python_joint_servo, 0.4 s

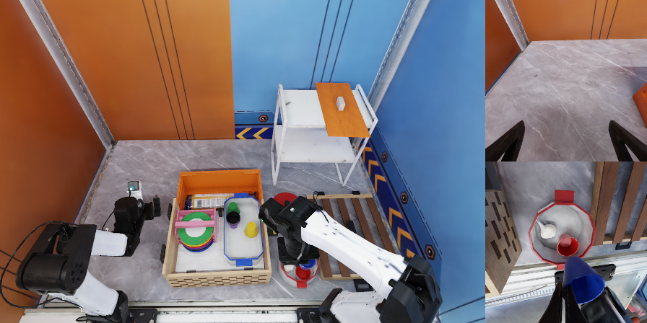R joints 43 74 60 -85 7 43, 133 -209 145, -1 -20 -98, 0 -98 20, 4. L joints -3 92 21 45 -11 0, 383 320 82, 90 16 -41, 13 -99 -9, 97. Camera -140 -52 891, 65 0 -76, -1 -100 -1
right.servo_j([0.758, 1.287, 1.054, -1.487, 0.127, 0.757])
right.gripper.move(0.004)
left.servo_j([-0.051, 1.597, 0.368, 0.791, -0.195, 0.008])
left.gripper.move(0.097)

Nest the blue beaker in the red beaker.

right.servo_j([0.757, 1.274, 1.019, -1.467, 0.126, 0.765])
right.gripper.move(0.000)
